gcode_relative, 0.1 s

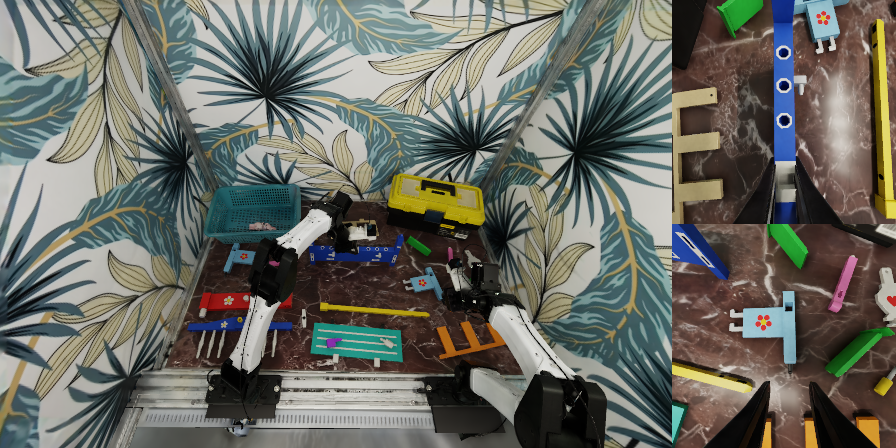R 255 -318 86, 49 5 -87, 18 -98 4, 43. L 418 -14 98, 0 -51 -86, -100 1 -1, 18. Camera -114 68 893, 63 -1 -78, 0 -100 2

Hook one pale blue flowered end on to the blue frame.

T1 G91 G1 X0.5 Y-0.2 Z-2.6 A-0.1 B0.1 C0.1 S42.1
T2 G91 G1 X0.0 Y0.0 Z0.0 A0.0 B0.0 C0.0 S0.0
